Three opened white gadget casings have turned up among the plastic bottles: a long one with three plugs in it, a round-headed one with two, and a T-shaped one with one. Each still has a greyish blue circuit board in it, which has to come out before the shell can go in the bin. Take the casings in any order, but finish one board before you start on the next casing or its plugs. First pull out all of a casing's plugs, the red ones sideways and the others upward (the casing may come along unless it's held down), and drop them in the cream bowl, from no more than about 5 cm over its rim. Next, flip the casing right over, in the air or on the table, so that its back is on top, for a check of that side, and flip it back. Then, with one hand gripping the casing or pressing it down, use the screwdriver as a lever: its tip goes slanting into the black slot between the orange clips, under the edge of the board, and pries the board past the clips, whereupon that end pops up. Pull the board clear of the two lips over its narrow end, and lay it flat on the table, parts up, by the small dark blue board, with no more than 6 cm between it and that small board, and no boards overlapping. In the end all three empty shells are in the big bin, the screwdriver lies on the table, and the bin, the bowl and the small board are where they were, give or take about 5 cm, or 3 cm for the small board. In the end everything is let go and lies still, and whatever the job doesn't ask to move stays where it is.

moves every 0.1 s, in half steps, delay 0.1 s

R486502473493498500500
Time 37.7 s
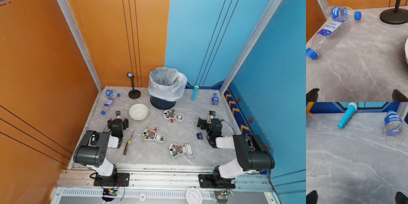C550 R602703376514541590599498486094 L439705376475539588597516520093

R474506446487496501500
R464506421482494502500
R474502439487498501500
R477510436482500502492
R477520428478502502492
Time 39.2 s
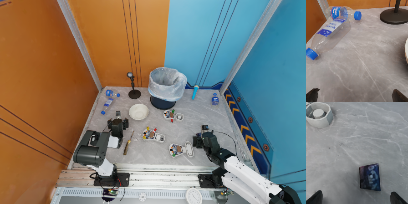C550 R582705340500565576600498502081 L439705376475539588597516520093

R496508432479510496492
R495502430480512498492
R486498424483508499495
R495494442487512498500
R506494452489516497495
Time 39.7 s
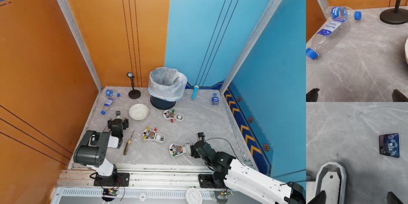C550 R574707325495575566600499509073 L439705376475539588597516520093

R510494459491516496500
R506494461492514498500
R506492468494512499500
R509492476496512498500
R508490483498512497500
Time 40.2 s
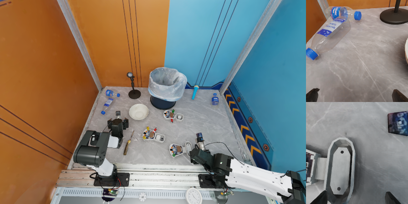C550 R572708316495580560600500508069 L439705376475539588597516520093

R509488488500510496500
R508488490500510496500
R506488491502508496500
R505488490502506496500
R509488495502506496500
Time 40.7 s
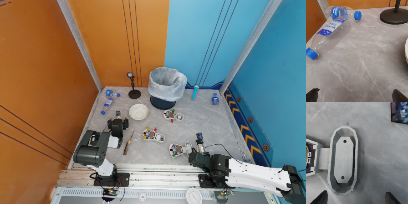C550 R571708313496582556600500507069 L439705376475539588597516520093

R510486501504508495500
R512486504504508495500
R510486505504506495500
R511486507507504496500
R511486507507504496500
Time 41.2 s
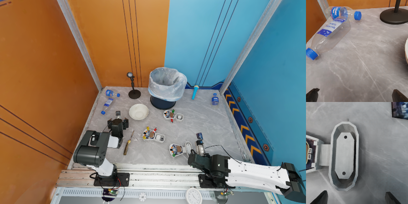C550 R570708311497583556600500505069 L439705376475539588597516520093

R509488506505504497500
R506490506
R504494502
hold
hold
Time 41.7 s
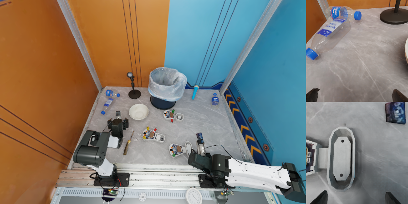C550 R572707312499582558600499504069 L439705376475539588597516520093

hold
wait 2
R486502504510498501500
R475504508519498500500
R466506514526498500500
R467510518529502501500
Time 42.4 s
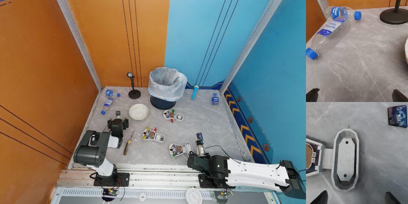C550 R569706312498579561600498506069 L439705376475539588597516520093

R477522524524504504500
R489532523518504506500
R496536521512504504500
R497532518508502502500
R498528515
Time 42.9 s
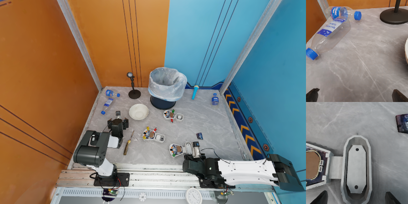C550 R565710315498572570600499505069 L439705376475539588597516520093

R501528513
R505528511
R504526510
R505528509
R506526506
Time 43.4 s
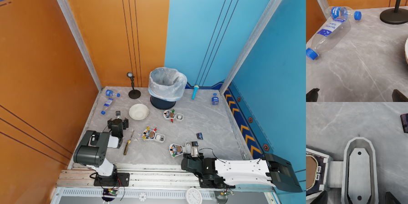C550 R564714317498571571600499504069 L439705376475539588597516520093

R507522503
R507516500
R509514499
R509514499
R509514499
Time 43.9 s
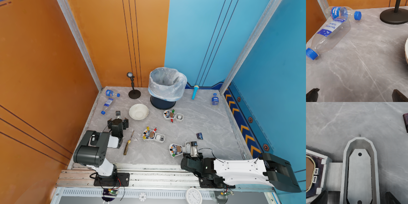C550 R564715318498570571600499504069 L439705376475539588597516520093

R509512499
R506508499
R505506497
R505506497
R505504497
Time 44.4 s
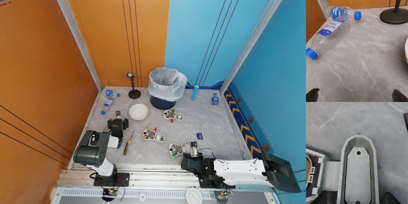C550 R564716318497570571600499505069 L439705376475539588597516520093

R505504497
R503502498
hold
hold
hold
hold
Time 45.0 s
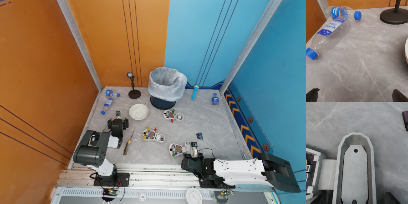C550 R565717318499570571600497505069 L439705376475539588597516520093

hold
hold
R496498500
R496498500499500503460 L527498486497502499495
R496498500499500503460 L552496470493504497495
R496498500499500503460 L573492458491506496500
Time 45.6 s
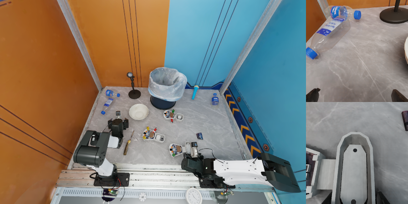C550 R565717318499570571600497505045 L441706376476540588597516519090

R497498499499500503460 L548492463493502497500
R497498499499500503460 L539500460489496497494
R497498499499500503460 L542510453485496498494
L558508446483498499500
L540502459490496499500
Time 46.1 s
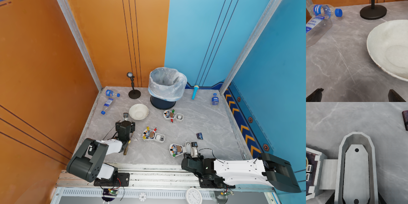C550 R565717318499571571600497505042 L456703369484545588598514511083

L535500462490494499495
L541494463490492499495
L558484460489496497500
L543480471493494497500
R497484502 L535486469492492498494
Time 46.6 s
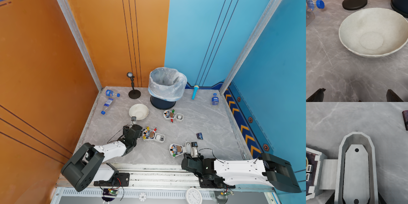C550 R565717318498571571600497505042 L470703361490551585599514504079

R498468504 L538494463491492501494
R498454504 L555490457490496499500
R496458505 L538490467493494500500
R499468514502492496490 L532494468491492501495
R505478520501488494490 L536498464490492504495
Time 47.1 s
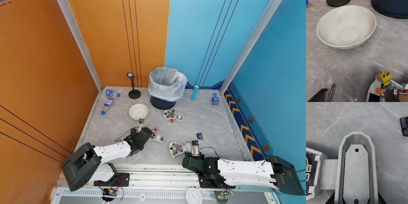C550 R565712318496571570600500505042 L482701354495556583600510499072

R502478527502482496490 L553496456489496505500
R495484519502482496490 L538494467493494504500
R491494524502474496490 L530496468493492504494
R491500531502470496490 L534496463491494505494
R490500541503466501490 L549492458491496505500
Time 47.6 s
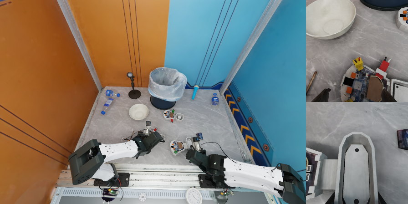C550 R567709322493572569599497512042 L494701347498561579600508496065

R481496530504468502490 L537492468493496504500
R470494532505462504490 L531494470494494506495
R468494536506458506490 L533496466493496507495
R472494546507458507490 L550494460491498505500
R468490536510464508490 L537494468494498506500
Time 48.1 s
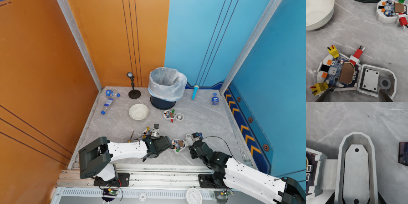C550 R570710329486574566597496525042 L508700339502566575600505492059

R461488536511460510490 L532496468493498507494
R461490536508460509490 L536498464491498508494
R468492543509460511490 L554496458490502506500
R468486536511466510490 L540498462491502505500
R462484533515468512490 L534500463490500506495
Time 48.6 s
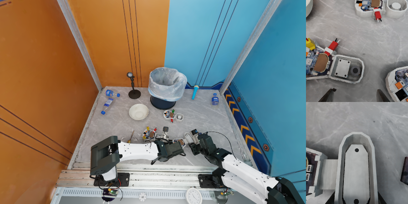C550 R571713334478577560592497539042 L521698333506569572599503489053

R462484533517472513490 L537502461488500507495
R463492532515476512490 L552500459488502507500
R472490527515482512490 L533504466491502508500
R474496518515486512490 L520504471492502510500
R476500515512490512490 L513504476492500510500
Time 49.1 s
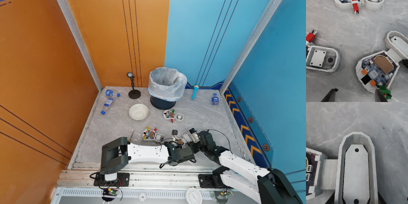C550 R569715338470576558588497548042 L533697326510573568599500486049

R479508511511492510490 L522502475492502510500
R480508510508492509490 L521504473494502509500
R484508505507492507490 L510506478495502510500
R489512497503494505490 L503506482495500510494
R495514491499494503490 L501504486496500509494
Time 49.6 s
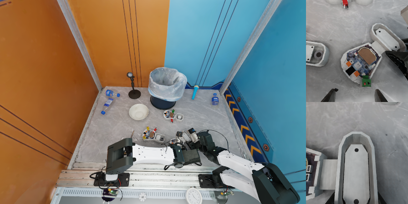C550 R567716340467573561587497550042 L539696322512575565599499484047

R497516488497494499490 L502502487496500509500
R499520484494496499490 L501504486496500509500
R503524482493496497490 L503504486496500509500
R504528479492496495490 L502506487497500511500
R504526479492496495490 L495506489497500511500
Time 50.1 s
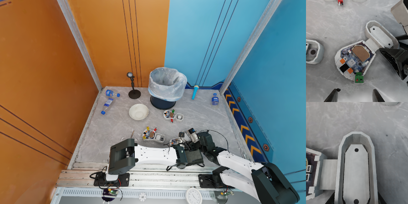C550 R567717340467572561587498550042 L542696320512576564599498483043

R504526479492496495490 L490506492499500510500
R505526481492496495490 L487506494499500510500
R505526481492496495490 L488504496499500510500
R505526481492496495490 L486504497499500510500
R505526481492496495490 L486504497499500510500
R506526480491496494490 L488504496501500509500
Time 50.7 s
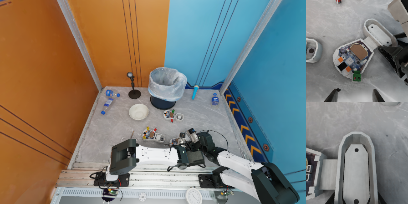C550 R567717340467572561587498550042 L542696320512577563599499483043

R506524480491496494490 L493504497
R507522481490496495490 L496502498
R507522481491498494490
R506520482491498494490 L499498503
R506518482491496494490 L499498503
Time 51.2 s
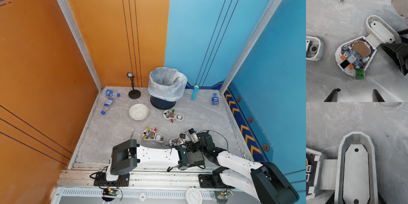C550 R567717340466571562586498550042 L541697319509577563598502483043

R508518483492498495490 L499498503
R508518483492498495490 L499498503
R506518482491498494490 L499498503
R506520482491496494490 L499498503
R506520482491498494490
R507518484492498495490
R507518484491498494490
R507518484491498494490 L511516510502500499500
R508518483491498494490 L521534515502500496500
R508518483491498494490 L520534514
R507518484491498494490 L515544517
R507518484491498494490 L505546520
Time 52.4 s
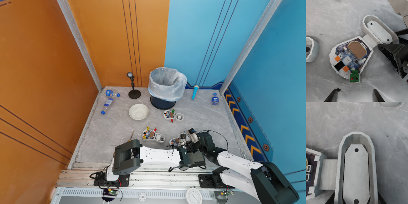C550 R567717340466571562586498550042 L544700319511577563599500483043

R508518483491498494490 L502548522
R508518483491498494490 L501538516
R507518484491498494490 L501534513
R507518484491498494490 L502528511
R507518484491498494490 L498532513
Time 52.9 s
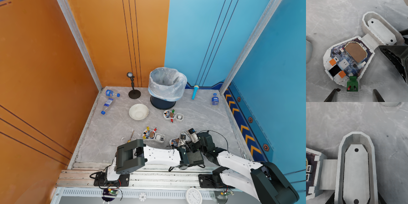C550 R567717340466571562586498550042 L545705322511576564599499483043

R508518483491498494490 L497534514
R508518483491498494490 L497534514
R508518483491498494490 L498534513
R507518484491498494490 L497532511
R507518484491498494490 L495526508
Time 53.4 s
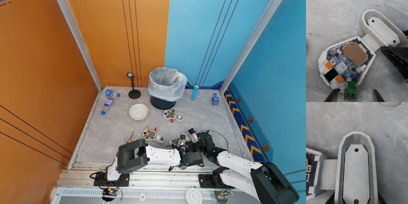C550 R567717340466571562586498550042 L546709323511576564599499483043

R507518484491498494490 L494520506
R508518483491498494490 L494516506
R508518483491498494490 L494516506
R507518484491498494490 L493516504
R507518484491498494490 L495514503
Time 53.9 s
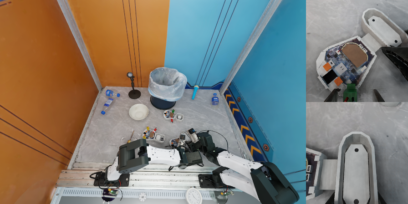C550 R567717340466571562586498550042 L545710324511576564599499483043

R507518484491498494490 L498510501
R508518483491498494490 L499506498
R507518484491498494490
R507518484491498494490
R508518483491498494490
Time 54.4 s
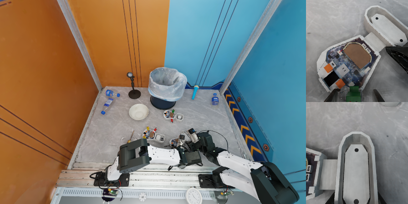C550 R567717340466571562586498550042 L545711324511576564598501483043

R508518483491498494490
R507518484491498494490 L502500499499502498460
R507518484491498494490 L502500499499500498460
R507518484491498494490 L502498499499500498480
R507518484491498494490 L503498498499500498485
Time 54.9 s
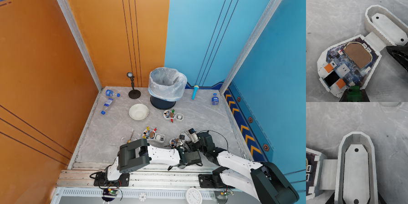C550 R567717340466571562586498550042 L544712324510576564598502482015

R507518484491498494490 L503498498499500498485
R508518483491498494490 L503498498499500498485
R508518483491498494490 L506486501500500496490
R508518483491498494490 L509474504503500493490
R507518484491498494490 L511462507504498491490
R507518484492498495490 L515452509507498489490
R507518484492498495490 L514446508507498489490
R507518484492498495490 L514442508505498490490
R507518484492498495490 L514438508507498489490
R507518484492498495490 L512434509507498489490
R507518484492498495490 L513424510507498489490
R507518484492498495490 L512412509507498489490
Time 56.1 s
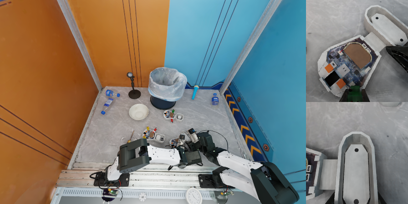C550 R567717340466571561586498550042 L545711324510576564598502482015

R507518484492498495490 L501396521507498489490
R507518484492498495490 L489384532509498488490
R507518484491498494490 L466402551508498490490
R507518484492498495490 L447428563506500494490
R507518484492498495490 L438456564
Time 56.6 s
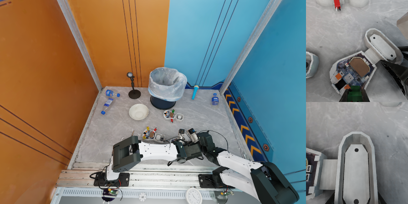C550 R567717340466571561586498551042 L542699330513575565599497484015

R507518484492498495490 L436472560
R507518484492498495490 L447474559505506497490
R507518484492498495490 L453468557506506494490
R507518484491498494490 L453464562507506493490
R507518484492498495490 L454462563506506491490
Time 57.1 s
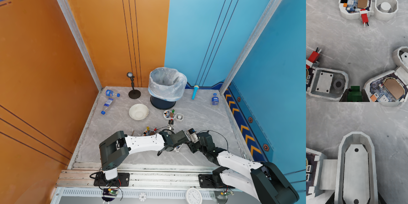C550 R567717340466571561586498551042 L527698342509576564599500486015

R507518484492498495490 L455464560507506493490
R507518484492498495490 L455464560507506493490
R507518484492498495490 L456466562507508493490
R507518484492498495490 L456466562507508493490
R507518484492498495490 L454464563507508493490
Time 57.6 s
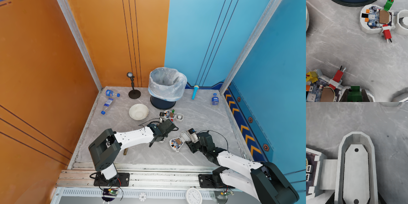C550 R567717340466571561586498551042 L515696355509576564599499487015

R507518484492498495490 L457464564507508493490
R507518484491498494490 L459464563507508493490
R507518484492498495490 L457464564510508494490
R508518483492498495490 L456464562510510494490
R507518484492498495490 L458462561510510494490
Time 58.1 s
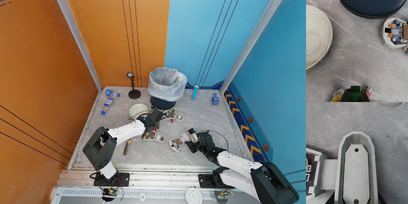C550 R567717340466571561586498551042 L502696368509577563599499487015

R507518484492498495490 L457460564510510494490
R506518482491498494490 L459460567510510494490
R507518484492498495490 L464460567510510494490
R507518484492498495490 L468468571510510496490
R507518484491498494490 L474476572506512499490
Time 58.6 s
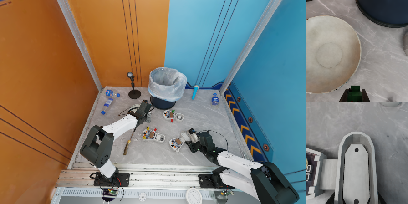C550 R567717340466571561586498551042 L488696378510579561599498487015

R507518484492498495490 L478488567503512501490
R507518484492498495490 L490486548504510500490
R507518484492498495490 L495488538503510501490
R507518484492498495490 L498488532501510502490
R507518484492498495490 L494490536501508502490
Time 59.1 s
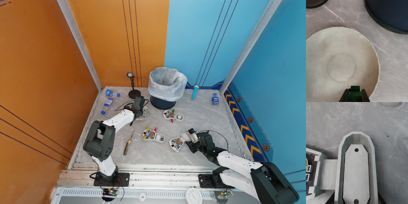C550 R567717340466571561586498551042 L482698386511581558599499483015

R507518484492498495490 L492492533499506503490
R507518484492498495490 L493492528
R507518484492498495490 L497488525501506502490
R507518484492498495490 L499488524
R507518484492498495490 L498488527503504501490
